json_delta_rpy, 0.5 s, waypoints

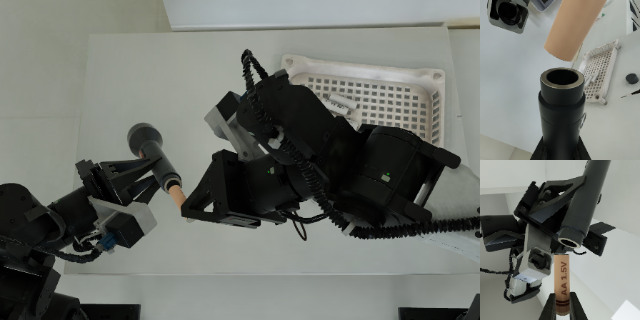R 132 83 279, -13 80 -58, 5 -58 -81, 13. L 202 146 205, 55 -83 -11, -63 -32 -71, 21. Camera 1 4 853, 31 5 -95, 1 -100 -5

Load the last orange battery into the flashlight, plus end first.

{"right": {"position": {"x": 8.4, "y": 2.8, "z": -2.9}, "rotation": {"roll": -0.1, "pitch": -0.1, "yaw": 0.0}, "grip": 0.00}, "left": {"position": {"x": 0.0, "y": 0.0, "z": -0.2}, "grip": 0.00}}
